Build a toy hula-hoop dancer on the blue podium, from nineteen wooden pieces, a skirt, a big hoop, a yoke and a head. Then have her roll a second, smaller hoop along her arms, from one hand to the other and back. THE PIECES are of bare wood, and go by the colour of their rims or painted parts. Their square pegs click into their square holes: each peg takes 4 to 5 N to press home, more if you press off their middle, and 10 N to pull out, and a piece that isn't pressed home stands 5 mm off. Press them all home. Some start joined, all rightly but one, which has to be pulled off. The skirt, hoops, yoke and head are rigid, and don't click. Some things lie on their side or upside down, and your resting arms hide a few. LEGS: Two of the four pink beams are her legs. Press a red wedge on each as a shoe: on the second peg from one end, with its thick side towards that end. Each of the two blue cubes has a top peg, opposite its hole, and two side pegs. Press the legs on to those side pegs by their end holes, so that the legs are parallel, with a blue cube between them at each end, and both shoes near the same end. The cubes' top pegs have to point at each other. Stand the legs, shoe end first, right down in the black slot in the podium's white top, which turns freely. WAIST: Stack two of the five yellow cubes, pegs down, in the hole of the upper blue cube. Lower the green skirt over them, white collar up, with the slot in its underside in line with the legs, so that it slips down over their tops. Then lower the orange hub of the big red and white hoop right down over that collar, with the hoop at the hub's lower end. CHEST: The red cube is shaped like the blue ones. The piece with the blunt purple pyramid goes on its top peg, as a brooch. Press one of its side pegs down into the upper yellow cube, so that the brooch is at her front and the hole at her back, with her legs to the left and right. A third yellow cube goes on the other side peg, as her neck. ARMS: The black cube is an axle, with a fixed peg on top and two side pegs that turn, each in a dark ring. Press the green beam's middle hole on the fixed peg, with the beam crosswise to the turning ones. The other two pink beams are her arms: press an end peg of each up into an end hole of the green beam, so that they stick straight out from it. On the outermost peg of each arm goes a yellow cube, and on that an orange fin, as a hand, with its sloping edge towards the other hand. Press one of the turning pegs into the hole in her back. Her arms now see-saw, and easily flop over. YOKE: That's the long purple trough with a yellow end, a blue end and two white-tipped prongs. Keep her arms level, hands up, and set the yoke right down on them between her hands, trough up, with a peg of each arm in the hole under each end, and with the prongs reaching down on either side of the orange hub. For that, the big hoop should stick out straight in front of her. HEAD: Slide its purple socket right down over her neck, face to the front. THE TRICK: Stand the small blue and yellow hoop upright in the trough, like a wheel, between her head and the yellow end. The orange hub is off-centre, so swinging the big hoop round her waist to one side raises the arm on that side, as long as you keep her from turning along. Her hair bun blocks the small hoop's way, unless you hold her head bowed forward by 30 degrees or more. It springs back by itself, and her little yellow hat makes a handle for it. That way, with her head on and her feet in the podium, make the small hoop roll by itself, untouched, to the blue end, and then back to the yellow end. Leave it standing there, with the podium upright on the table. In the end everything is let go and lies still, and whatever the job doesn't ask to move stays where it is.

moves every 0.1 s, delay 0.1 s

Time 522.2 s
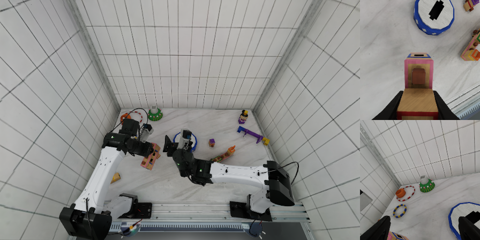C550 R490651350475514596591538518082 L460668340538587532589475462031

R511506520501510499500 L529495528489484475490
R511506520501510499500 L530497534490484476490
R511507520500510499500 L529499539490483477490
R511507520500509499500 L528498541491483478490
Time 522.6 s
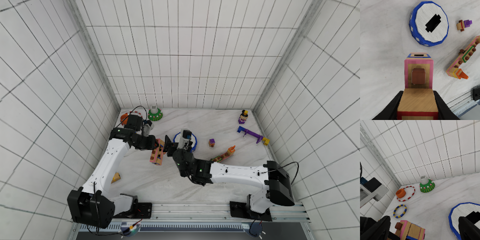C550 R490651350475514596590539518082 L465671350547583530589457483031

R511506520501509499500 L523493530494488482490
R511507520501509498500 L524494530494488482490
R511507520501509498500 L525495531493488481490
R511507520500509498500 L523495524494491483490
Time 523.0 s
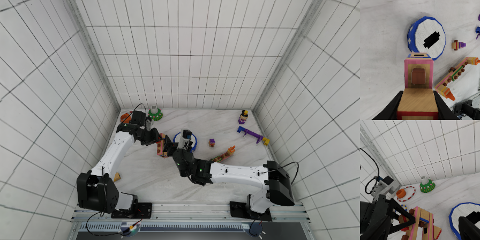C550 R490650350475514596590539518082 L469673361551580533584446503031

R511507520500509498500 L523498524493491483490
R511507520500509498500 L524497524492490481490
R511507520500509498500 L523494523490488479490
R511507520501509498500 L521492520488487478490
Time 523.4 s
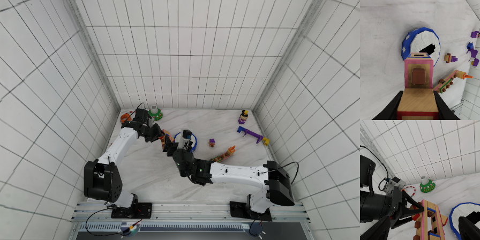C550 R491650351475514596590539518082 L472677370555576534576437519031

R510507517500508498500 L517484512487488477490
R508506512500507498500 L515478508486488476490
R508505512501507499500 L514476503485489476490
R508505512501507499500 L511476501484489476490
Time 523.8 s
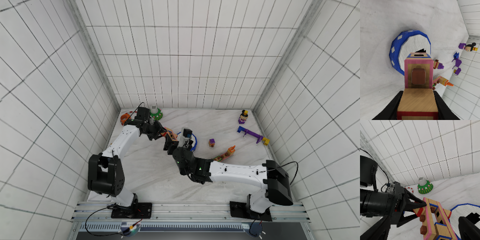C550 R491651352477514596591539516082 L475676376561571535560430538031

R507505512500506499500 L509477499483490476490
R507506511500506499500 L509477499482490476490
R507505511500506499500 L508477498481491476490
R507505511500506499500 L509477497481491477490
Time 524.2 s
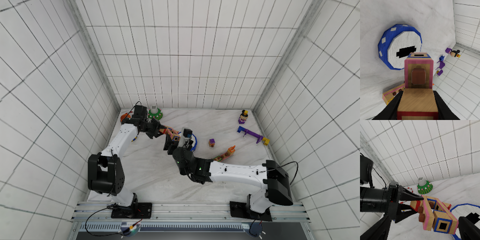C550 R492651352477514596591539516082 L474672377567565534541428556031

R507505511500506499500 L509480496486495481490
R507506511501506498500 L509481495486496482490
R507506511501506498500 L508482495487497482490
R507506511500506498500 L507481495487497483490
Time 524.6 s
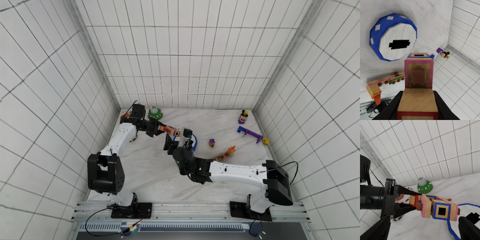C550 R492651352477514596591539516082 L474668378572561534525432569031

R507506511500506499500 L506481495486497482490
R507505511500506499500 L507480495486497482490
R507506511501506498500 L507483494489499485490
R507505511501506498500 L507486494492501488490
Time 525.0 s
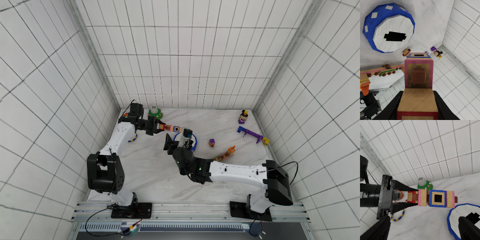C550 R492651352477514596591539516082 L473666379576556533513437577031

R507506511500506498500 L508488494495503490490
R507506511500506498500 L507488494497504492490
R507505511500506498500 L506489494497504492490
R507506511501506498500 L506489494498504493490
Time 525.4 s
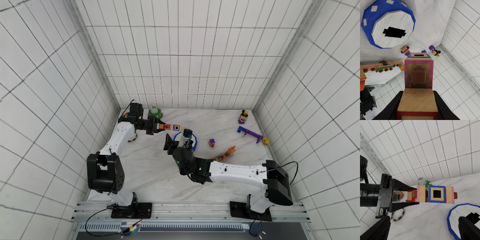C550 R492651352477514596591539516082 L474665379577555533510440579031

R507505511501506498500 L506490494498504493490
R507505511501506498500 L507491494498504493490
R507505511500506499500 L507491494498504493490
R507506511500506498500 L507491494498504493490
R507505511500506498500 L506491494498504493490
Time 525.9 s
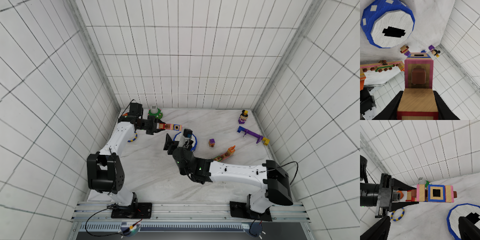C550 R492651352478514596591539516082 L474665379577555533509440580031

R507505511501506498500 L506490494498505493490
R507505511501506498500 L506490494498505493490
R507505511501506499500 L507491494498505493490
R507505511501506499500 L506491493498504493490
R506505511500506499500 L507491492498504493490
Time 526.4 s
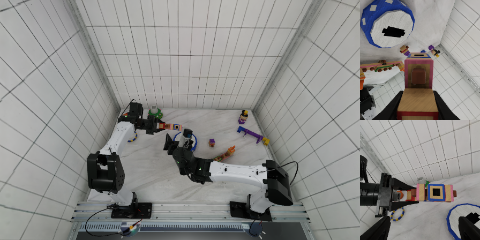C550 R492651352478514596591539516082 L474665380577555533509440580031

R507506511500506498500 L506490493497504492490
R507506511500506498500 L506489493496503491490
R507506511501506498500 L506489493496503491490
R507506511501506498500 L506489493496503492490
R507506511500506498500 L506490493497504493490
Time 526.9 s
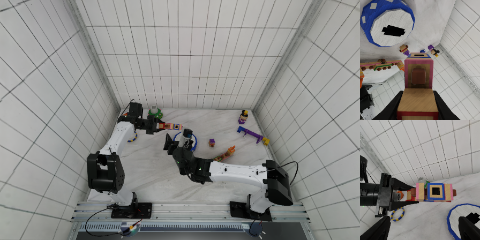C550 R492651352478514596591539516082 L473665380577554533507441581031

R507506511500506498500 L506490493498504493490
R507506511500506498500 L506490493498504493490
R507506511500506498500 L506490493498504493490
R507506511500506498500 L506490493498504493490
R506505510500505498500 L507490493498505493490
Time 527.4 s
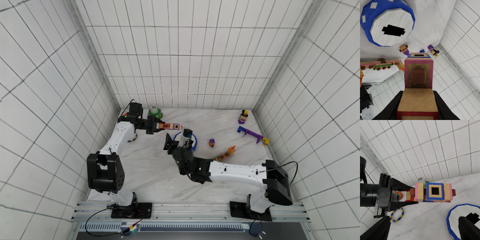C550 R492651353479514597591539515082 L473665380577554533507442581031

R505504508501504499500 L507490493498505493490
R505503508501504499500 L506490493498504494490
R505503508500504499500 L505492494498504494490
R505503508500504499500 L505493494498503495490
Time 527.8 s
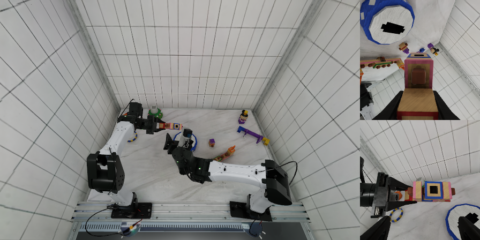C550 R492651353479514597591538514082 L474664379578553532506442581031

R505503508500504499500 L505493494498503495490
R505503508501504499500 L505493494498503495490
R505503508501504499500 L505493494499504495490
R505503508500504499500 L505493494499504495490
R505503508500504499500 L505493494499504495490
R505503508500504499500 L505493494499503495490
R505503508501504499500 L505493494499503495490
R505503508501504499500 L504494495499503496490
R504503507500504499500 L504494495499503496490
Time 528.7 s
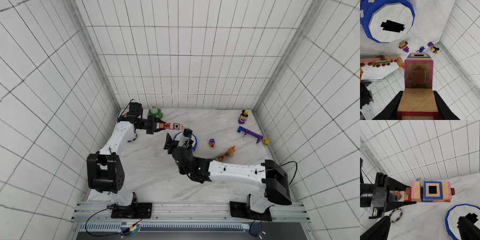C550 R492652354480514597591538514082 L474663379579552531506442581031

R503501505 L503495496499503496490
R503501505 L503495496499502496490
R504502505 L503495496499502497490
R504503504 L503495496499502497490
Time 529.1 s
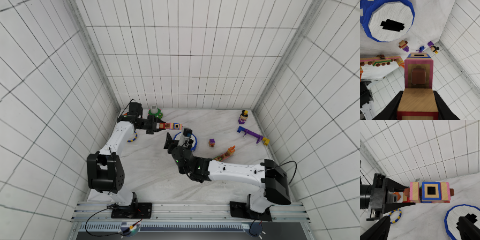C550 R492651354481514597592538513082 L474663379580552531506442581031

R504503504 L503495496499502497490
R504503504 L503495496499502497490
R503503504 L503495496499502497490
R503503504 L503495496499502497490
R503503504 L503495496499502497490
R503502504 L502496497499502498490
R502502504 L501498498
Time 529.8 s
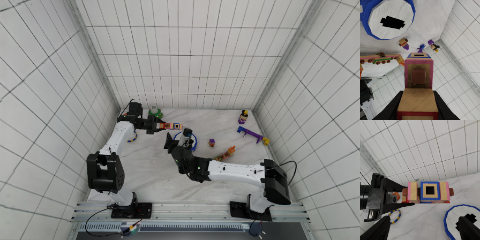C550 R493652354481514597592538512082 L475663378581551530506443582031

R502502503
R502502503
R502502503
R502502503
